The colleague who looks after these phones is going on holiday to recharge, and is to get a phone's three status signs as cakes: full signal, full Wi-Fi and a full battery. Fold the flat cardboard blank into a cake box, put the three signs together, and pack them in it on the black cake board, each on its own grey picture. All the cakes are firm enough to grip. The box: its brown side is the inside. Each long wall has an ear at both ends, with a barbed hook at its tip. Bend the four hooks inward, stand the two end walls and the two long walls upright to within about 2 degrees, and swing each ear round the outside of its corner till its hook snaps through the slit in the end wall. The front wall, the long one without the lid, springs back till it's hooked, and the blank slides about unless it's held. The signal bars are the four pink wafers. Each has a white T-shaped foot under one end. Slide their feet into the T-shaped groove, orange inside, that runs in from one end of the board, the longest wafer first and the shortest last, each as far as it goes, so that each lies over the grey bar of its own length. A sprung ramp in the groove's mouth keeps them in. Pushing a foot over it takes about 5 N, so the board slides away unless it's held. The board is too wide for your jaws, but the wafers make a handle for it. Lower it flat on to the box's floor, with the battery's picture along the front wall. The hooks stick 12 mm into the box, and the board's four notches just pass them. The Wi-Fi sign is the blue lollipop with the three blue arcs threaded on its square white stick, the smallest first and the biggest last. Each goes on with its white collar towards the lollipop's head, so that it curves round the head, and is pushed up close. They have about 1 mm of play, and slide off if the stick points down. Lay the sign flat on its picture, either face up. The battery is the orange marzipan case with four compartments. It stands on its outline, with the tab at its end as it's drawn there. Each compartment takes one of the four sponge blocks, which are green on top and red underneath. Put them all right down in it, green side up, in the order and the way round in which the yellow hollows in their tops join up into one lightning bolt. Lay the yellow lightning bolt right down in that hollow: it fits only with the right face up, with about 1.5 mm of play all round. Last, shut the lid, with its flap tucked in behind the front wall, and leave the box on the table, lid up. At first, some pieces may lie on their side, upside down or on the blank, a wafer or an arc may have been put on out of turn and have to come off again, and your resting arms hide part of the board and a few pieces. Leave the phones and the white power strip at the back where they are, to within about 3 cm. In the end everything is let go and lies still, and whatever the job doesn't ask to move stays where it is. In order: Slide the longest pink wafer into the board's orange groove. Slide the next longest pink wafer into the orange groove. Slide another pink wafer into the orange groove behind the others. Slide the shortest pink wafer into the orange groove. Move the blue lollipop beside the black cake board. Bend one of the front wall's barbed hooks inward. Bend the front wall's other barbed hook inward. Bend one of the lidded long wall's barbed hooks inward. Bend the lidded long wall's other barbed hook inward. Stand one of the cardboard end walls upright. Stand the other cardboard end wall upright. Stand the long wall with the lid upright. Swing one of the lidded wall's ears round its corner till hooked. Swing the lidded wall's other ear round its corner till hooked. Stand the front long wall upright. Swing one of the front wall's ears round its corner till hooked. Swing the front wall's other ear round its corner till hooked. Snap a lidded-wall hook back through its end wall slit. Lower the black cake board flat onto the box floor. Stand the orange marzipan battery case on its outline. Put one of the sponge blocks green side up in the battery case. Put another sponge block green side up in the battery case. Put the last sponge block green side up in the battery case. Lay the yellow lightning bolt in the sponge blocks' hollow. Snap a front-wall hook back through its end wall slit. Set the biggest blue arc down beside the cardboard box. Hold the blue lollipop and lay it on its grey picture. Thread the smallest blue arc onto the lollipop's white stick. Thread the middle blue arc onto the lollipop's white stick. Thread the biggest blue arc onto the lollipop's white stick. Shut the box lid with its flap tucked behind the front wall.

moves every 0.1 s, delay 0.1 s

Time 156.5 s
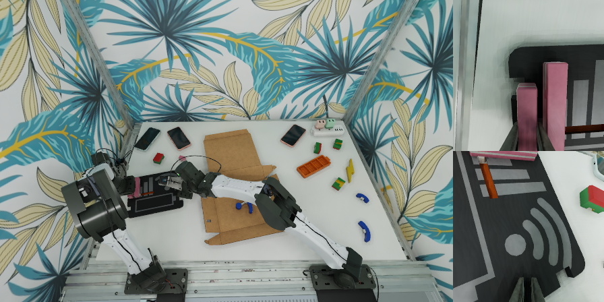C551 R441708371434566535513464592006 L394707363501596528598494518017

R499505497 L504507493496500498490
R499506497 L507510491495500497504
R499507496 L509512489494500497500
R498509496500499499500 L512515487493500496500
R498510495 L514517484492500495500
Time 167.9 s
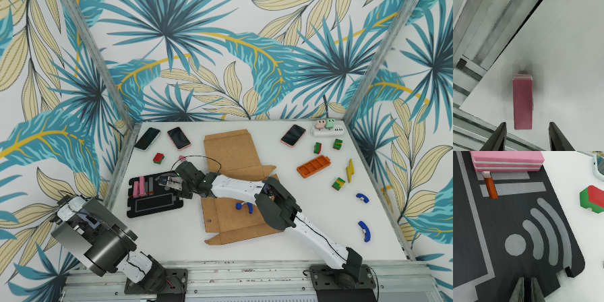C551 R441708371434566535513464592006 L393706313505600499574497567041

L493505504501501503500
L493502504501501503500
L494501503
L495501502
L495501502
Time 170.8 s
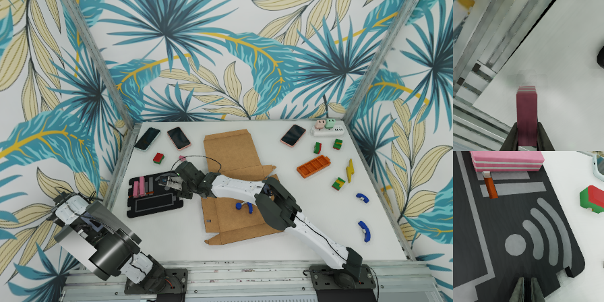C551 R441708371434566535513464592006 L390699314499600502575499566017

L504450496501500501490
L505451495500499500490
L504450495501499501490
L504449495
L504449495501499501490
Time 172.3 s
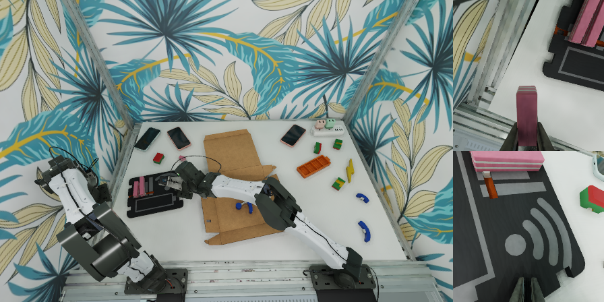C551 R441708371434566535513464592006 L391680333495599512590499544017

L484545570515520505490
L486543564514518504490
L490542546512512504490
L492543532510507503490
L494529520508503502490
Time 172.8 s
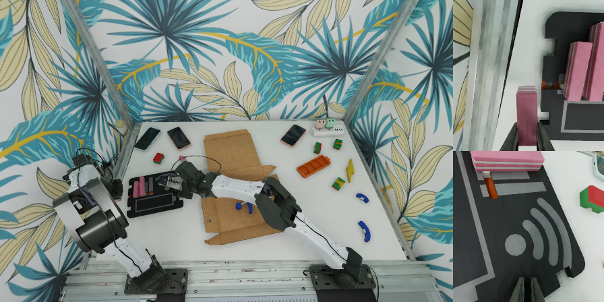C551 R441708371434566535513464592006 L388698351497598521597498525017

L494514517507502502490
L494502516507502502490
L497500513506502501490
L499501510504501500490
L500501508503501499490
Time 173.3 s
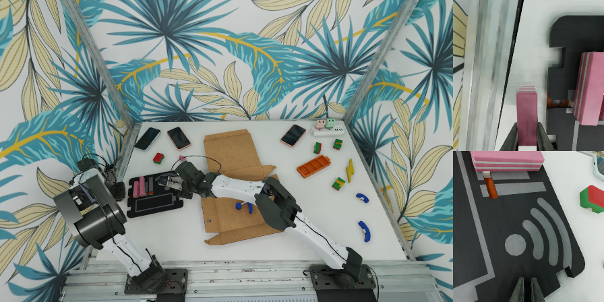C551 R441708371434566535513464592006 L386705354495597525597499523016

L501502506
L501502504
L501501503
hold
hold
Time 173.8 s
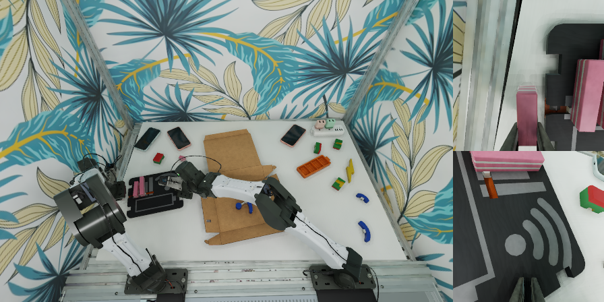C551 R441708371434566535513464592006 L386705356496596527598498522016

hold
hold
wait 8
R499503498 L500502501500500499490
R499506498 L500503502
R498508498 L502504503500500498490
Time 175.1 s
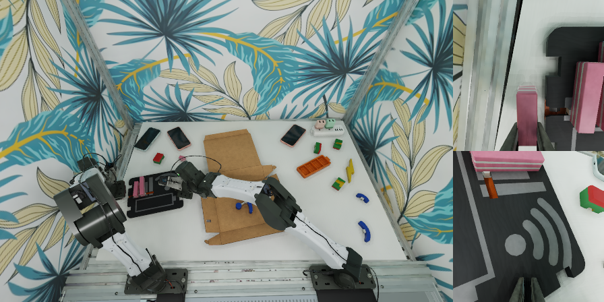C551 R441708371434566535513464592006 L386705356496596527598498522016

R498510497 L503504503
R498509497 L505502503
R498509497 L506501502
R498509497 L505500501
R498509497 L503500500
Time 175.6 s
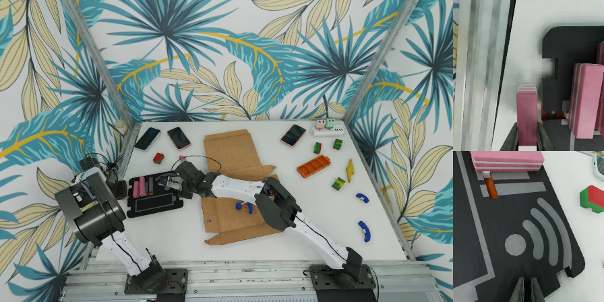C551 R441708371434566535513464592006 L387706357497596526598497520016

R498509497
R498509497
R498509497
R498509497
R498509497
R498509497
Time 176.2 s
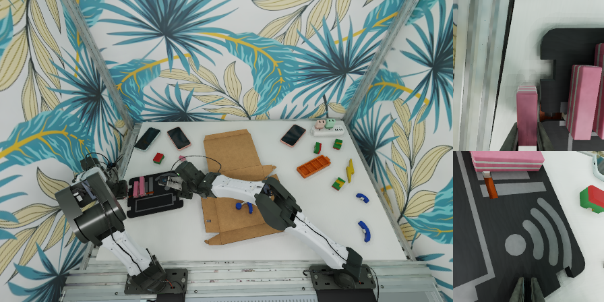C551 R441708371434566535513464592006 L388707357498596527598496521016

R498509497
R498509497
R498509497 L499498501
R498509497 L499498501
R498509497 L499498500
R498509497 L499497500
R498509497 L499497501
R498509497 L500497501501500499490
R498509498 L499497501
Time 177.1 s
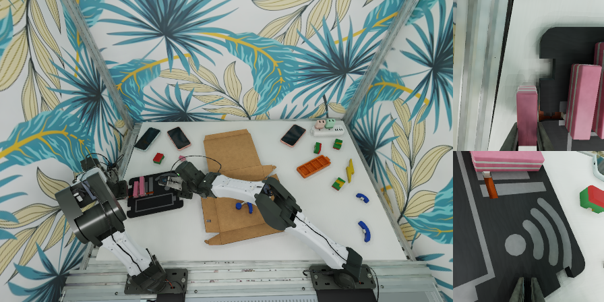C551 R441708371434566535513464592006 L388707357498596527598496522016

R498510497 L499497501
R498509497 L499497501
R498509497 L499498501
R498509497 L499498501
R498509497 L498498501
R498509497 L498498501
R498509497 L498497501
R498509497 L498498501
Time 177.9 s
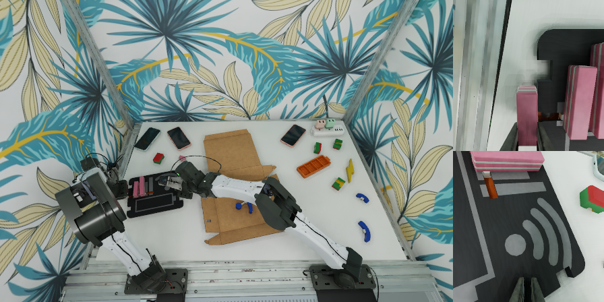C551 R441708371434566535513464592006 L388706358499596528598495521016

R498509497
R498509498
R498509497
R498509497
R498509497
R498509497 L499500499
R498509497 L499501499
R498509498 L499501498499500500490
R498509497 L499502498
R498509497 L499502498
R498509497 L499502498
R498509498 L500502499
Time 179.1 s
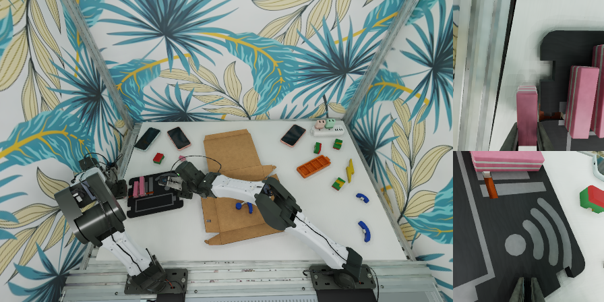C551 R441708371434566535513464592006 L387706358498596528597495522016

R498509497
R498509497 L500502499
R498509497
R498509497
R498509497
R498509498
R498509497
R498509497
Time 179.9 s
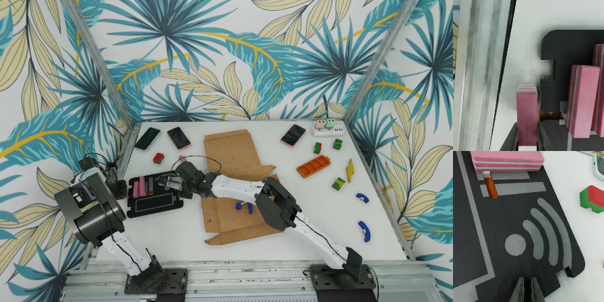C551 R441708371434566535513464592006 L387706358498596528598495521016

R498509497
R498509497
R498509497 L502502500
R498509497 L504502500
R498509498 L506503501
R498509497 L507503500
R498509497 L507504500
R498509497 L508504499
R498509497 L508504498
R498509497 L509505498
R498509498 L510505497
R498509497 L511505498
R498509497 L511504498
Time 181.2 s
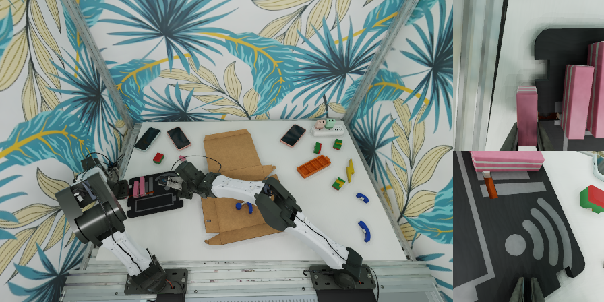C551 R441708371434566535513464592006 L389706358499596527598495521016

R498509497 L514504498500499499490
R498509497 L513504499
R498509497 L513504498
R498509497 L513504499499500497490
R498509497 L513504498499501497490
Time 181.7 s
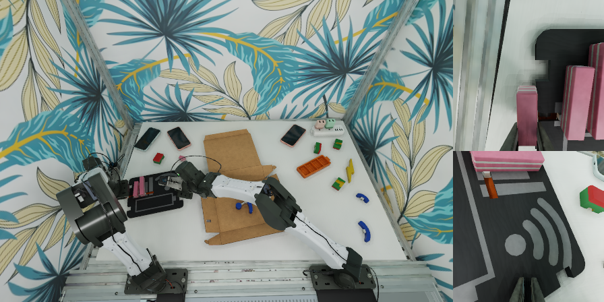C551 R441708371434566535513464592006 L389706358497596527598497522016

R498509497 L513504499499501497490
R498509497 L513504499
R498509497 L512504499500501497490
R498509497 L511504499500501497490
R498509497 L509504498499500497490
R498509497 L505504497499500497490
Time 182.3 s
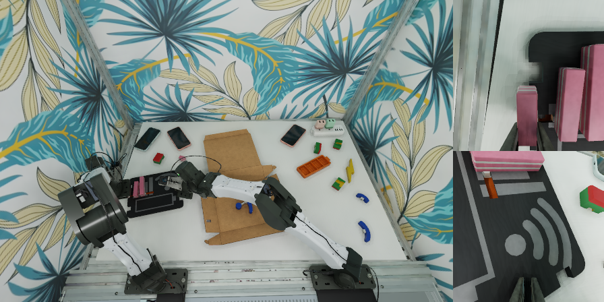C551 R441708371434566535513464592006 L391706359497596528598497521016

R498509497 L504504496499500497490
R498509497 L504504496499500497490
R498509497 L504504496499500497490
R498509497 L504504496499500497490
R498509497 L503504496498500497490
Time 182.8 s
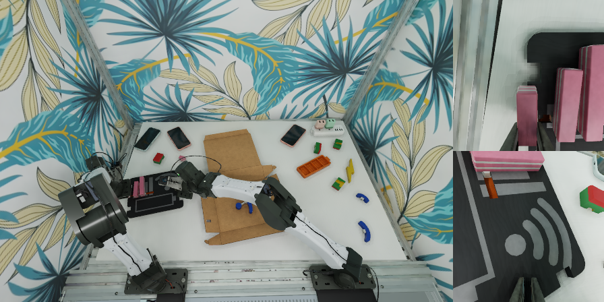C551 R441708371434566535513464592006 L391706359497596529598497521016

R498509497 L503504496498500497490
R498509497 L503504496
R498509497 L501504496
R498509497 L500504496
R498509497 L500504496
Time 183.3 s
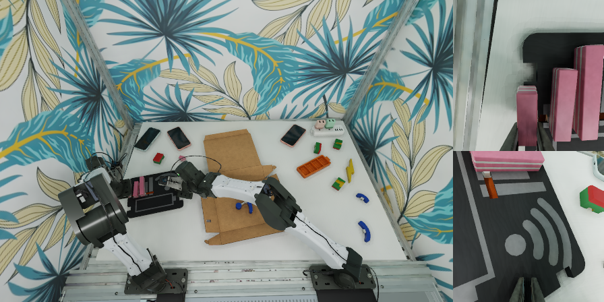C551 R441708371434566535513464592006 L392706359499595530598495521016

R498509497 L500504496
R498509497 L500504496
R498509497 L500504496
R498509497 L500504496
R498509497 L495503495497500501490
R498509497 L491502495497499501490
R498509497 L488502495497499502490
R498509497 L485502495497500503490
R498509497 L482501494497500504490
R498509497 L478501494496500506490
R498509497 L475500494496499508490
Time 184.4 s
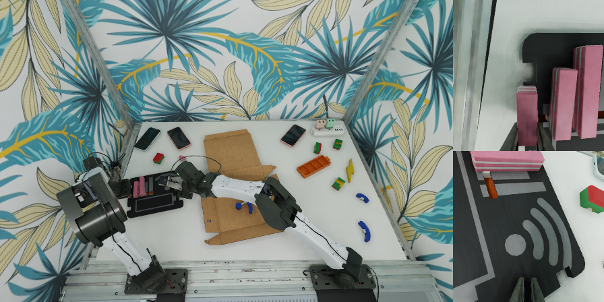C551 R441708371434566535513464592006 L392706359503595530597490520016

R498509497 L472500494496499509490
R498509497 L472499494496499510490
R498509498 L473500494496498511490
R498509497 L474498495497498511490
R498509497 L474496495497498511490
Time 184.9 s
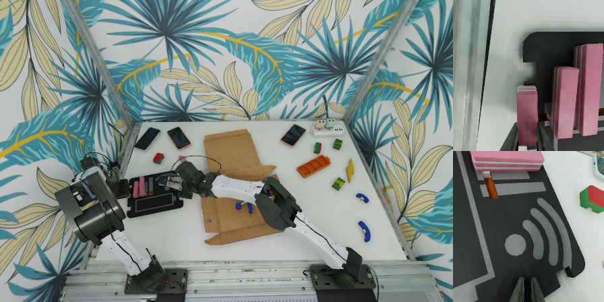C551 R441708371434566535513464592006 L391706359506595529597488519016

R498509497 L476497495497498511490
R498509497 L478499495497498511490
R498509497 L481501495497498511490
R498509498 L483503495497498511490
R498509497 L483503495497498511490
R498509497 L483503495497498511490
R498509497 L483503494497498511490
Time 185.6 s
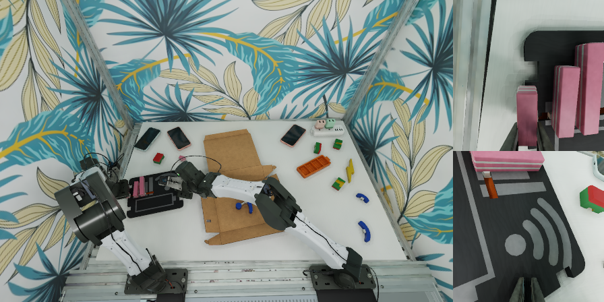C551 R441708371434566535513464592006 L391706359506595529597488519016

R498509498 L483503494497498511490
R498509497 L483503494497498511490
R498509497 L483503495497498511490
R498509497 L483503495496498511490
R498509497 L483503495496498511490
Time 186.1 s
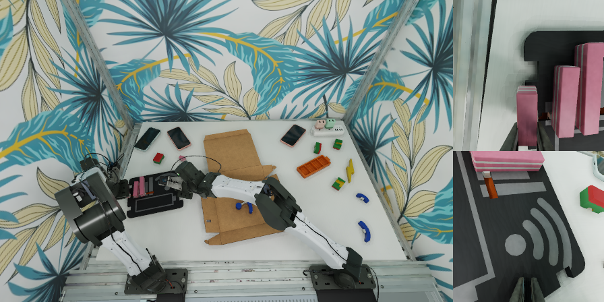C551 R441708371434566535513464592006 L391706359505595530597488519016

R498509497 L482503494496497511490
R498509497 L482503494496497511490
R498509498 L481503494496497511490
R498509497 L482503494496497511490
R498509497 L482503494496497511490
R498510497 L481503494496497510490
R498511498 L481502493496497509490
R498512497 L482502493496497508490
R498512497 L484502494496498508490
R498513497 L486503495496498508490
R498513497 L489503495496498508490
R498513497 L488503495496498508490
R498512497 L488503495496498508490
R498512497 L487503494496497508490
R498513497 L487503494496497508490
R498512497 L486503494496498508490
R498512497 L487503494496498508490
R498512498 L487503494496498508490
R498512497 L487503494496498508490
R498512497 L487503494496498508490
R498512497 L487503494496498508490
R498512497 L487503494496498508490
R498512497 L487503494496498508490
R498512497 L487503494496498508490
R498512497 L487503494497498508490
R498513497 L487504493496498508490
R498512497 L487505493496498508490
R498513497 L487505493496498508490
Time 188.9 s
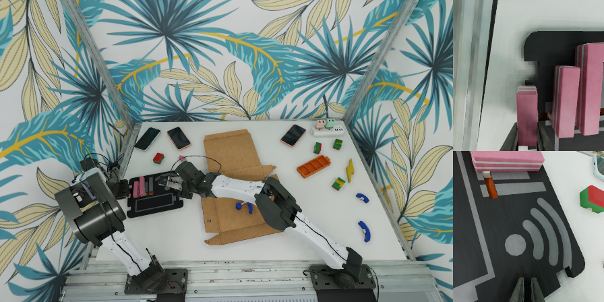C551 R441708371434566535513464592006 L391706359505595530597488520016

R498512497 L487505492496498508490
R498512498 L487505493496498508490
R498512497 L487505493496498508490
R498512497 L487505493496498508490
R498513497 L487505493496498508490
R498513497 L487505493496498508490
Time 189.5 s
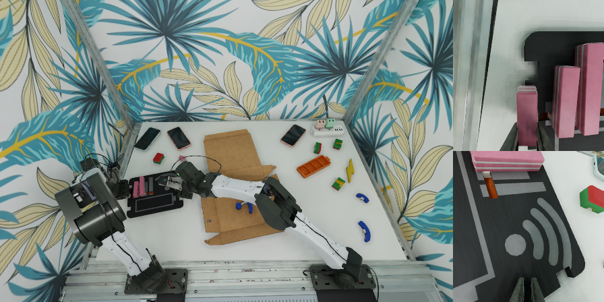C551 R441708371434566535513464592006 L391706359505595531597489520016

R498513497 L487505493496498508490
R498512497 L487505493495498507490
R498512497 L488505493495498507490
R498512497 L488505493495498507490
R498512497 L488505493495498507490
R498512497 L488505493495498507490
R498512497 L488505493495498507490
R498513497 L487506493495498507490
R498512497 L487506492495498507490
R498512497 L487507492495498507490
R498513497 L487508491495498507490
R498513498 L487508491495498507490
R498513497 L487508491495498507490
R498512497 L487508491495498507490
R498512498 L487508491495498507490
R498512497 L487507491495498507490
R498512497 L487507491495498507490
R498513497 L487508491495498507490
R498513497 L487508491495498507490
R498512497 L487508491495498507490
R498512497 L487507491495498507490
R498513497 L487507491495498507490
R498513497 L487507491495498507490
R498512497 L487508492495498507490
R498512497 L489508492495498507490
R498512497 L491509492495498507490
R498512497 L492509492495498507490
R498512497 L493510491495498507490
R498512497 L492510491495498507490
R498513497 L493511491494498507490
R498513497 L494511491494498506490
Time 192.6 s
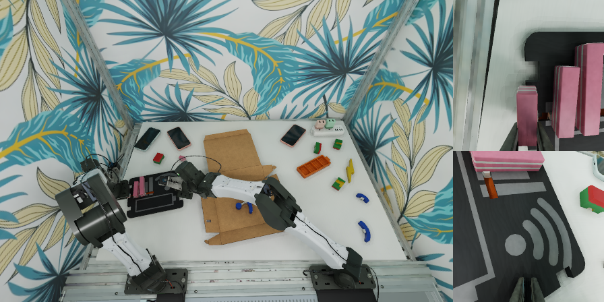C551 R441708371434566535513464592006 L391706358503595532597490520016

R498513497 L495511491494498506490
R498512497 L497511492494498505490
R498512497 L499512492494498504490
R498512497 L502512492494499503490
R498513498 L504513492495499502490
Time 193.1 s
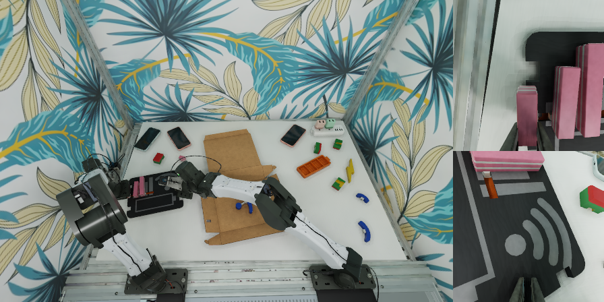C551 R441708371434566535513464592006 L391706359501595531598492521016

R498512497 L504513492495500502490
R498512498 L504513492495500501490
R498512497 L504513492495500500490
R498512497 L504513492495500500490
R498513497 L504513492495500500490
R498512497 L503513492495500500490
R498512497 L503513492495500500490
R498512497 L503513492495500500490
R498513497 L503513492494500500490
R498512497 L503513492494500501490
R498512497 L503513492494500501490
R498512497 L503513492495500500490
R498512498 L504513492495500500490
R498513497 L504513492495500500490
R498513497 L499511492494499501490
R498512497 L494509492494499501490
R498512498 L491508492494499502490
R498512497 L487506492494499502490
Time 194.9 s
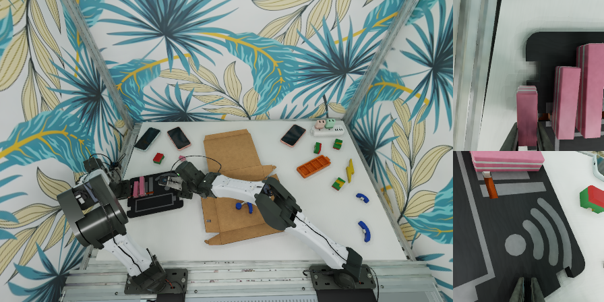C551 R441708371434566535513464592006 L391706359499595531598494521016

R498512497 L485504493495500503490
R498512498 L482503494495500504490
R498512498 L478501494496500505490
R498512497 L475499494496499507490
R498512497 L475499494497499507490
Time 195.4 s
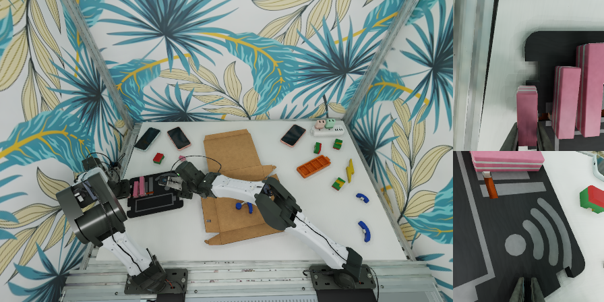C551 R441708371434566535513464592006 L391706359503596529598491520016

R498512497 L476499494497498508490
R498512497 L478497494497499508490
R498513497 L479496495497499508490
R498512497 L481497495497498508490
R498512497 L483499495497498508490
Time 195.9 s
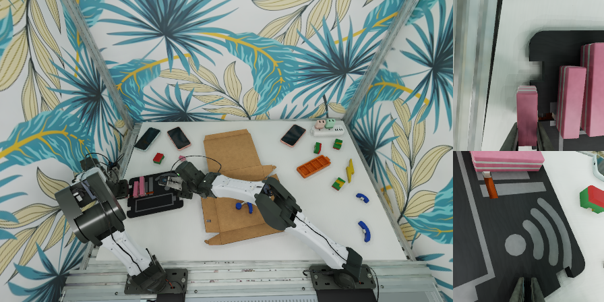C551 R441708371434566535513464592006 L390706358503596529598491519016

R498513497 L485502495497498508490
R498513497 L488504495497498508490
R498512497 L488504495497498508490
R498512497 L487504495497498508490
R498513498 L487504494497498508490
R498513497 L487504494497498508490
R498512497 L487504495497498508490
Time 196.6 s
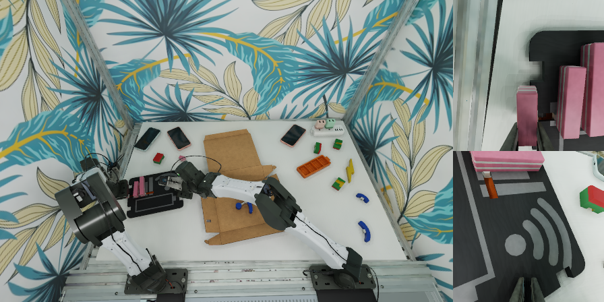C551 R441708371434566535513464592006 L390706358502595530598491519016

R498513498 L487504495496498507490
R498512497 L487504495496498507490
R498512497 L487504495496498507490
R498513497 L487504495496498507490
R498512497 L487504495496498507490
R498512497 L487504495496498507490
R498513497 L487504495496498507490
R498513497 L487504495496498507490
R498512497 L487503494496498506490
R498512497 L486503494496498505490
R498513497 L487503494496498504490
R498513497 L488503494496497504490
R498513497 L490503494496497504490
R498512497 L493504495497498504490
R498512497 L492504495497498504490
R498512497 L492504495496498504490
R498512497 L492504495496498504490
R498513497 L492504495497498504490
R498512497 L492504495497498504490
R498512497 L492504495497498504490
R498513497 L492504495497498504490
R498512497 L492504495496498504490
R498512497 L492504495497498504490
R498512497 L492504495497498504490
R498512497 L492504495497498504490
R498512497 L492504495497498504490
R498512497 L492504495497498504490
R498513497 L492504494497498504490
R498512497 L492505494496498505490
R498512497 L491506493496498505490
R498512497 L491506492497498505490
R498512497 L491506492497498504490
R498512498 L491506493496498504490
R498512498 L491506492496498504490
R498512497 L491506493496498504490
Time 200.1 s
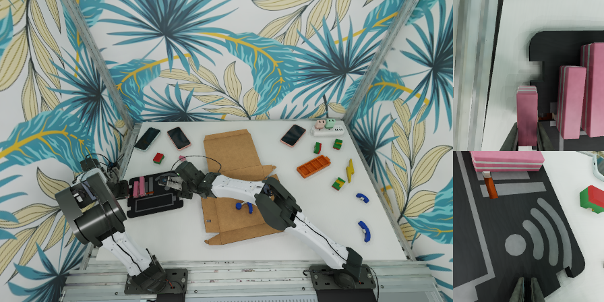C551 R441708371434566535513464592006 L390706358502595530598492520016

R498512497 L491506493496498504490
R498512497 L491506492496498504490
R498513497 L491506493496498504490
R498512497 L491506493496498504490
R498512497 L491506492496498504490
R498512497 L491506492496498504490
R498512497 L491506493496498504490
R498513498 L491506492496498504490
R498513497 L491506493496498504490
R498512497 L491507492496498504490
R498512497 L491508492496498504490
R498512497 L492509491496498504490
R498512497 L492509491496498504490
R498512497 L492509490496498504490
R498512497 L492509491496498504490
R498512497 L492509491496498504490
R498512497 L492509491496498504490
R498512497 L492509491496498504490
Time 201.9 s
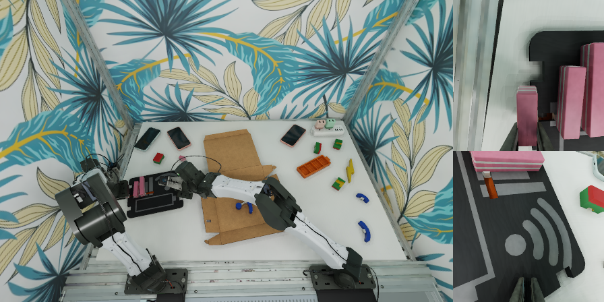C551 R441708371434566535513464592006 L390706358502595531598492520016

R498512497 L492509491495498504490
R498512497 L492509491495498503490
R498512497 L492509491495498503490
R498513497 L492509491495498503490
R498512497 L492509491495498503490
R498512497 L492509491495498503490
R498513498 L492509491495498503490
R498512497 L492509491495498503490
R498512497 L494510491495498503490
R498512497 L496510491495498503490
R498513497 L497511491495498503490
R498513497 L499512491495498503490
R498512497 L499512490495498503490
R498512497 L498513490495498503490
R498512497 L499513490494498503490
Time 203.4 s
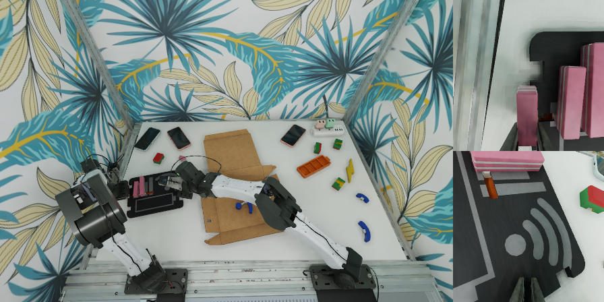C551 R441708371434566535513464592006 L390706358501595532598492520016

R498512497 L500513490494498503490
R498512497 L502513491494498502490
R498512497 L504513491494499502490
R498512497 L507514491493499501490
R498512497 L509514492494500500490
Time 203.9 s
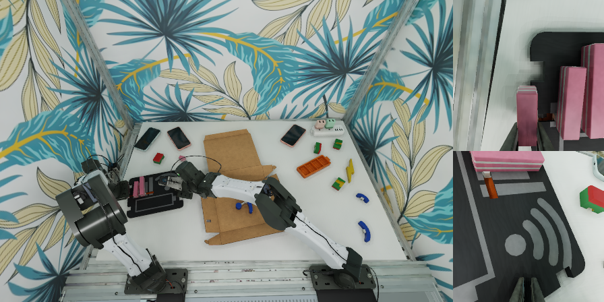C551 R441708371434566535513464592006 L390706358499595532598494521016

R498513497 L509514491494500499490
R498512497 L508515491494500499490
R498513497 L508515491494500499490
R498513497 L508515491494500499490
R498512497 L508515491494500499490
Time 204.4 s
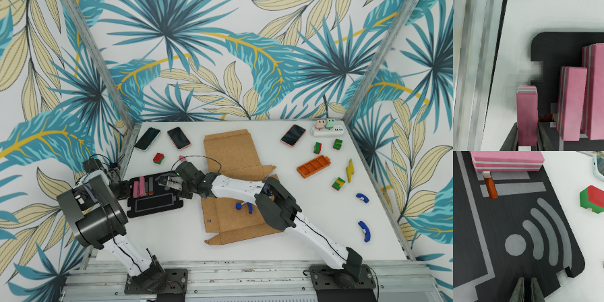C551 R441708371434566535513464592006 L390706358497595532597495522016

R498512497 L508515491494500498490
R498512497 L508515491494500498490
R498512497 L508514491494500498490
R498513497 L508515491494500498490
R498512497 L508515491494500498490
R498512497 L508515491494501498490
R498513497 L508514491494501498490
R498512497 L508514491494501498490
R498512497 L507511492494501499490
R498512497 L505507493494501499490
R498513497 L504503494494501499490
R498513497 L503499496494501499490
R498512497 L501495497494501500490
R498512497 L500492498495501500490
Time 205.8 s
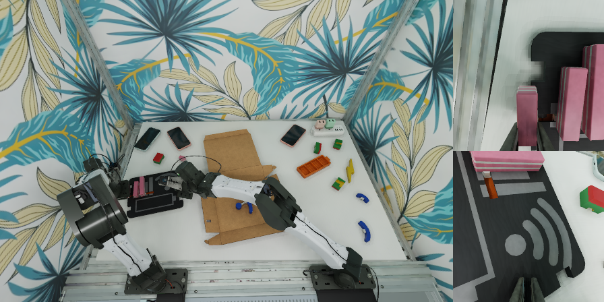C551 R441708371434566535513464592006 L390706358498595530597495522016

R498512497 L500492497496501500490
R498513498 L500492497497501500490
R498513497 L500493497
R498512497 L500492497
R498513497 L497493496
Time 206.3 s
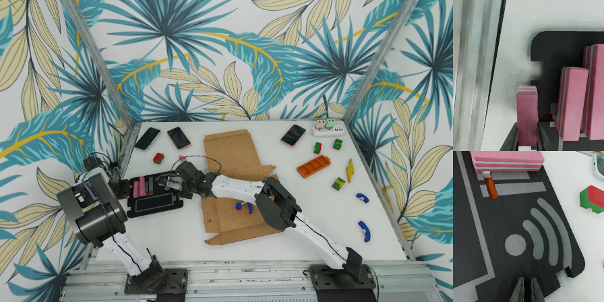C551 R441708371434566535513464592006 L390706358498596528597495522016

R498512497 L493493495
R498512497 L489494496
R498512497 L485495501501501503490
R498512497 L484498503502500504490
R498512497 L485500504503500504490
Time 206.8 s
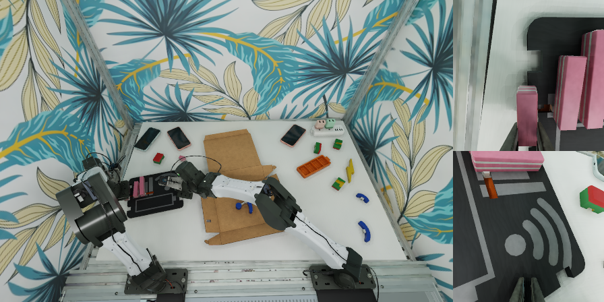C551 R441708371434566535513464592006 L391706356502597524597493521016

R498513497 L486501505503500505490
R498513497 L487503505502500505490
R498513497 L488503505502500505490
R498512498 L489503505502500505490
R498512498 L489503505502500505490
R498512497 L489503505502500505490
R498512498 L489503505502500505490
R498513497 L489503505502500505490
R498512497 L489503505502500505490
R498512498 L489503505502500505490
R498512497 L490503505502500505490
R498513497 L490503505502500505490
R498512497 L490503505502500505490
R498512497 L490503505502500505490
R498512497 L490503505502500505490
R498512497 L490503504502500505490
R498512497 L490503504502500504490
R498512497 L490503504502500504490
R498512497 L490503504502500505490
R498512497 L491499504502500505490
R498513497 L491494503502499505490
R498512497 L491491503502499505490
R498512498 L489488504503499506490
R498512497 L487488503502499506490
R498513497 L484489503502499506490
R498513497 L482490504502499506490
R498512497 L480490504503499506490
